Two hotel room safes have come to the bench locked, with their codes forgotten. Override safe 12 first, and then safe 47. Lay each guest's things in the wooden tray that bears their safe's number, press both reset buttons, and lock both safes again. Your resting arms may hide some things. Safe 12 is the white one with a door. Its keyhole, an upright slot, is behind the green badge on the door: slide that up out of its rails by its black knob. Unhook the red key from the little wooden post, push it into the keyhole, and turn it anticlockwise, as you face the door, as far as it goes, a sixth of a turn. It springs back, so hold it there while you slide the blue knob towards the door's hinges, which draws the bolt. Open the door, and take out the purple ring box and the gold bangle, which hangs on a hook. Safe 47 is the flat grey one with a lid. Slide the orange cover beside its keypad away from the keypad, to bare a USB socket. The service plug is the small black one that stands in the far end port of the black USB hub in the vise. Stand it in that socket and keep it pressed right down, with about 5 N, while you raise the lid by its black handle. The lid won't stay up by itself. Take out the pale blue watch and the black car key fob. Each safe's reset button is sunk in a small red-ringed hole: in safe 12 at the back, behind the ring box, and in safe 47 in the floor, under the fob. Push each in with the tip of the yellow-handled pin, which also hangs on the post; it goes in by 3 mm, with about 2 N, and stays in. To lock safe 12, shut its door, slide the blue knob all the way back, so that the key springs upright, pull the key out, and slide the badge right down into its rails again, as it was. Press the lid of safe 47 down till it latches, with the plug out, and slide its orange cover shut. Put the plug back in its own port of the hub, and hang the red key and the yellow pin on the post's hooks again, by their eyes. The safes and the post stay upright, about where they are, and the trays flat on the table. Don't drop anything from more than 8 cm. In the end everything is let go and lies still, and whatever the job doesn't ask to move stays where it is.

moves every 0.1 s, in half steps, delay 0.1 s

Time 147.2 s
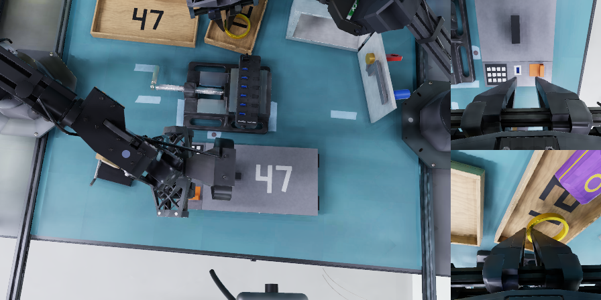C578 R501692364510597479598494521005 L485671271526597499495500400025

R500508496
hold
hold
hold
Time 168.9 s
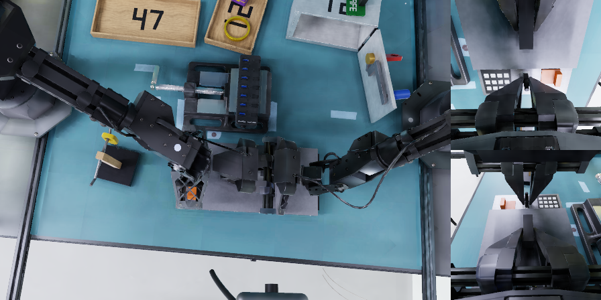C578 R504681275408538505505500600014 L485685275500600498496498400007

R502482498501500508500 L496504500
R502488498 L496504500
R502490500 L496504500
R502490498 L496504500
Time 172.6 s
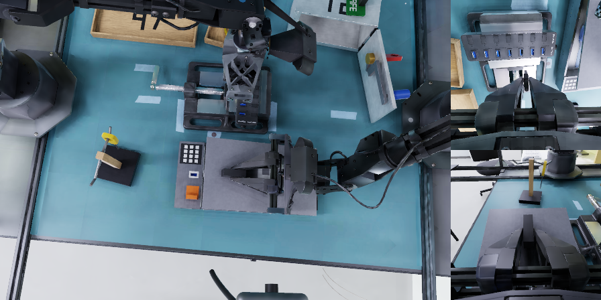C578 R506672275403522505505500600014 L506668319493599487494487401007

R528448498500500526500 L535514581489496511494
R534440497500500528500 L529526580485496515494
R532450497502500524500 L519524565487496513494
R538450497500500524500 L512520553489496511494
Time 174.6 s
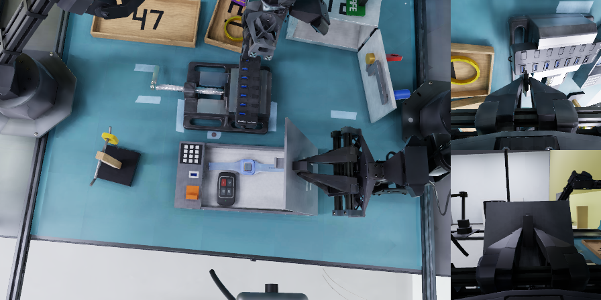C578 R533643273405469504505500600014 L511678339475593472501471404007

R506500502
hold
hold
hold
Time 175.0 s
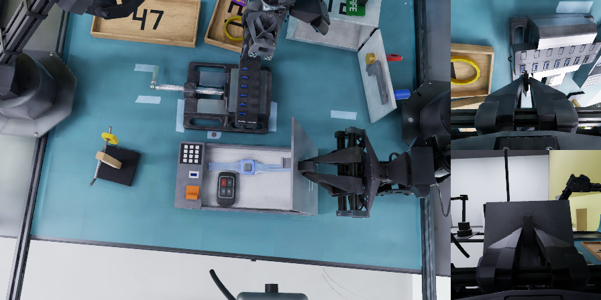C578 R534643273406467505505500600014 L511678339475592472501471404007

hold
hold
hold
R498504500
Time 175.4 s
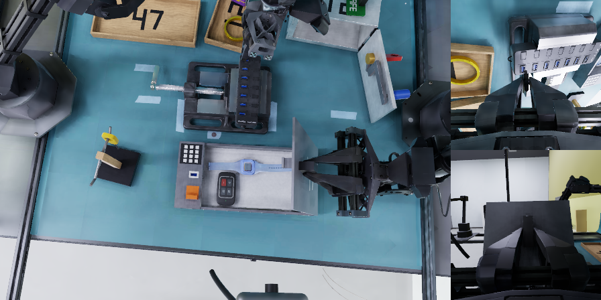C578 R534643273406466505505500600014 L511678339475592472501471404007

R498504500
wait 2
L498504500
L496506502
L496510502
L494514500
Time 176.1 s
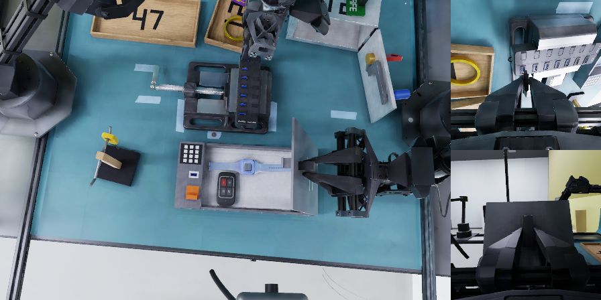C578 R534643273406466505505500600014 L511678339475593472501471404007

L494512500
L494512500
L494510500
L494510502
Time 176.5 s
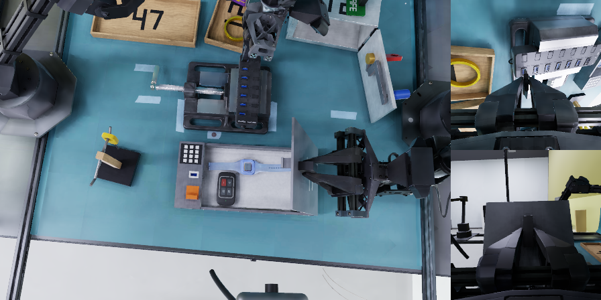C578 R534643273406466505505500600014 L511679339476593472500471404007

L497512506
L497510510
L501510510504500502494
L502510506508500501494
L502510506512502499494
L504508502512502497494
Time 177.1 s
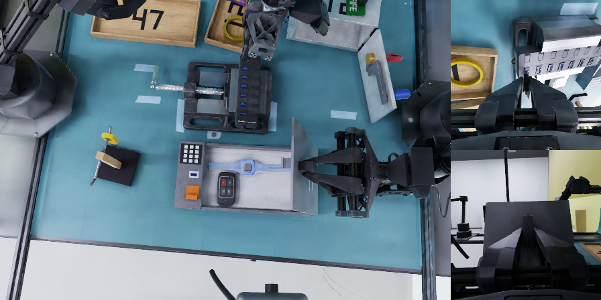C578 R534643273406466505505500600014 L511679340475593474500473404007

L502510500516502495494
L498508498519502490494
L498504496525502486494
L496502498531502483494
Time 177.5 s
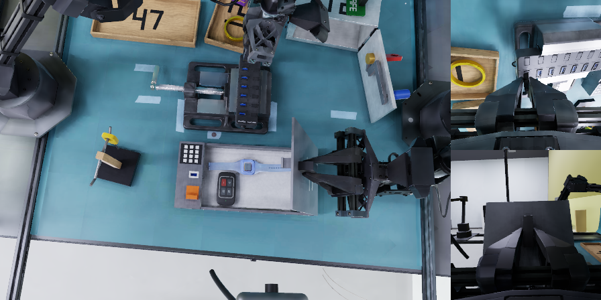C578 R534643273406466505505500600014 L512681340478596483497481402007

L498502496527504484494
L496504496521504488494
L496504498511500487494
L494504497505500486494
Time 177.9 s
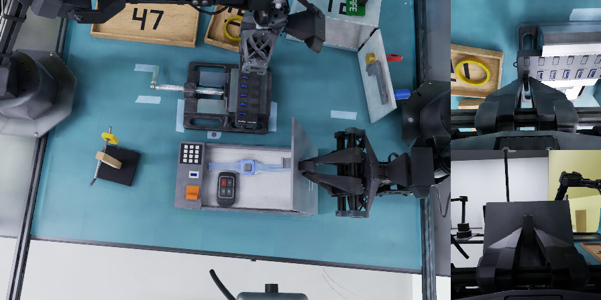C578 R534643273406466505505500600014 L512681339486599496494496400007

L494504498501500484494
L492504497501500486494
L494504497499500492494
L494504498
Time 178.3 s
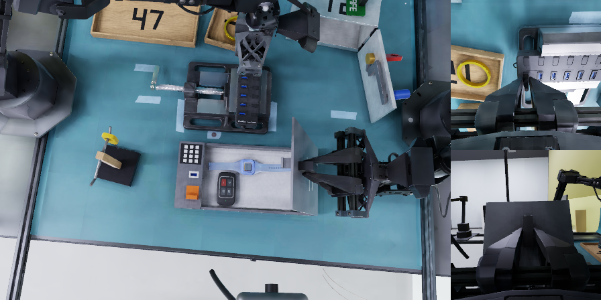C578 R534643273406466505505500600014 L512682339495600498493498400007

L492504499
L492504499
L494504498
L494504498
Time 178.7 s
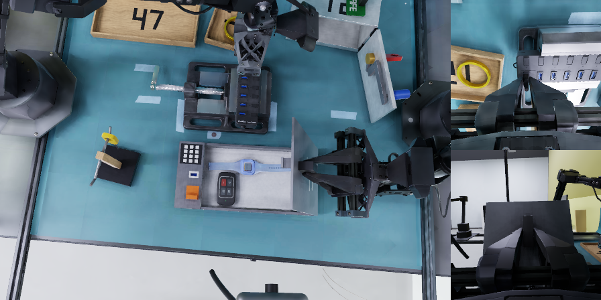C578 R534643273406466505505500600014 L512682339496600498493497400007

L494504498
L496502498
L496504500
L498502498
L496504498
L496502500
L496504500
L496504498
L496504498500498502516
L496504498500498502516
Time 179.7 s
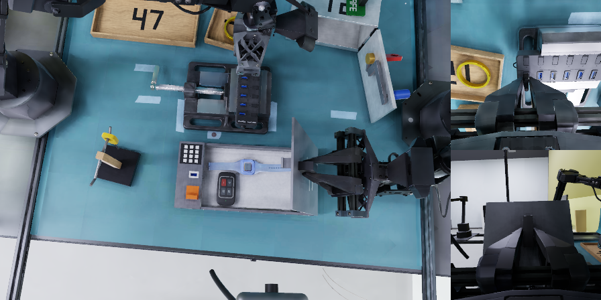C578 R534643273406466505505500600014 L511682339497600498493497400008

L498502498500500502512
hold
L504500502
L504500500
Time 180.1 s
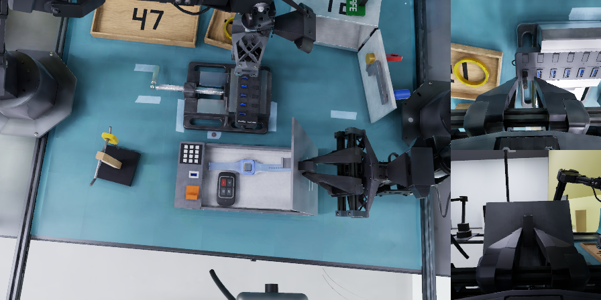C578 R534643273406466505505500600014 L510682339495600497494497400021

L506500500
L504478500
L504454500
L492432481501500490522
L483416461501498482522
L481432435500500476512
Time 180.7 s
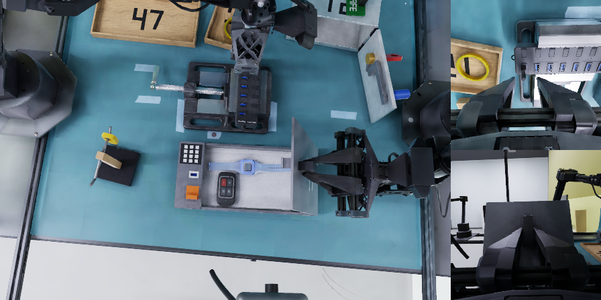C578 R534643273406466505505500600014 L509676338497600497495497400036

L481464419500502476500
L485482413500502476500
L489490443499500484500
L493494444499500484500
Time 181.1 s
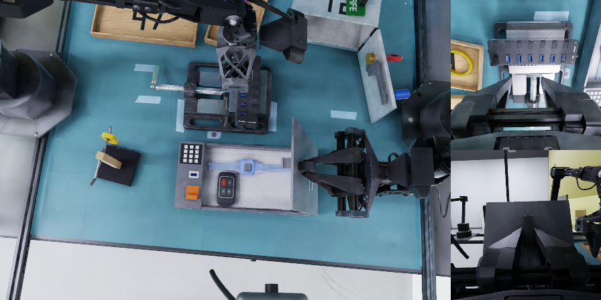C578 R534643273406466505505500600014 L507670324510599498494498400042

L495498440501498482500
L496498422500500478500
L495500438501504484500
L495502442501502484500
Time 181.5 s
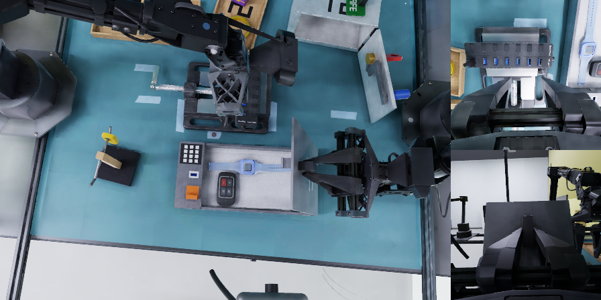C578 R534643273406466505505500600014 L507670313520598498495498400042

L497504440501500482500
L496506426500500480500
L495502442501504486500
L497508444501504484500
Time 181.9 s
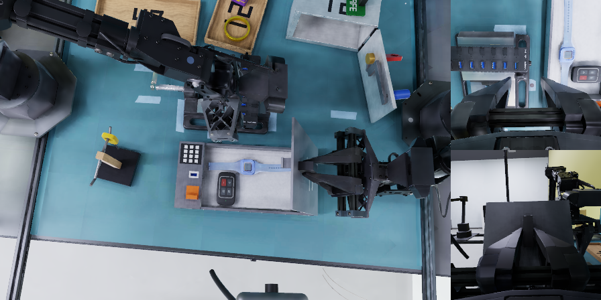C578 R534643273406466505505500600014 L506671302530595498496499400042

L501516444501500482500
L503518442501500482500
L503520440501504484500
L502524454503502488500
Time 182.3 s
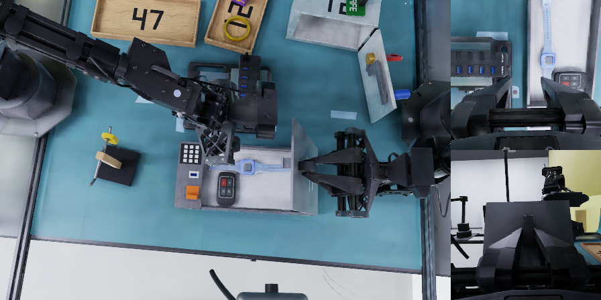C578 R534643273406466505505500600014 L507673292540592497497499400042

L503528464503502490500
L500530472503502494500
L500526476502502496500
L499524486
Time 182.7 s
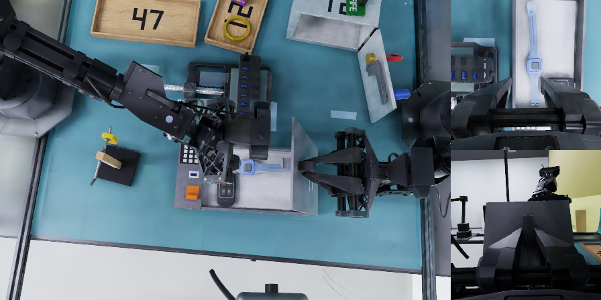C578 R534643273406466505505500600014 L508675285547588498497499400042

L497522488504502498500
L497522488
L497522486502504498500
L499522484
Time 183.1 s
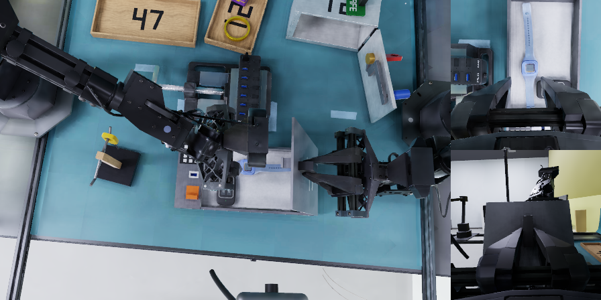C578 R534643273406466505505500600014 L509676282549587498497499400042

L499520488502502498500
L497520490
L496516496
L494518500
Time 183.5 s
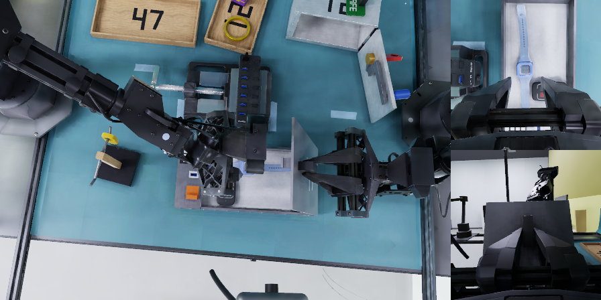C578 R534643273406466505505500600014 L509677280551586497497499400042

L494516500
L496516500
L494516500
L494512500
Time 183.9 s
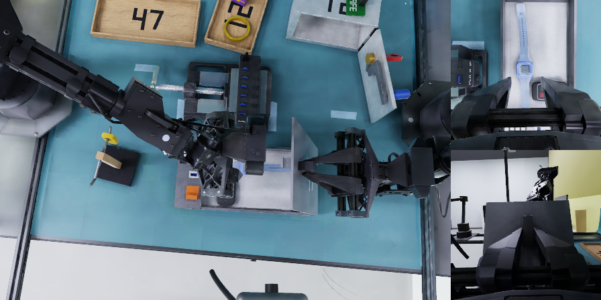C578 R534643273406466505505500600014 L509678280551586498496500400042

L498508500
hold
hold
hold
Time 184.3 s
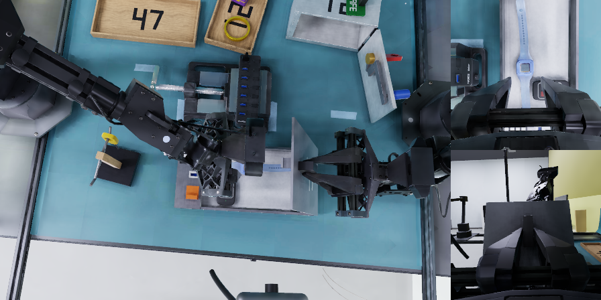C578 R534643273406466505505500600014 L508679280550587498496500400042

hold
L510518501500500504500
L518534501501500508500
L522528500500500506500
L524522504
L527516508498498500500
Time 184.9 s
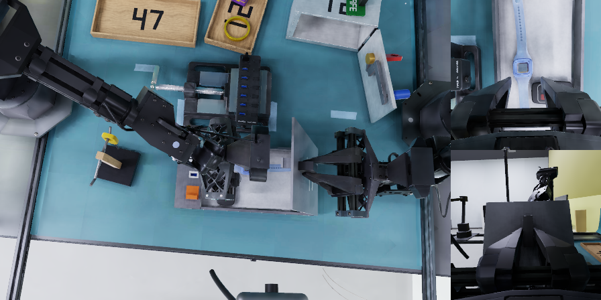C578 R534643273406466505505500600014 L509685279546589498495501400042

L525512508
L523508508
L521504506
L518504505
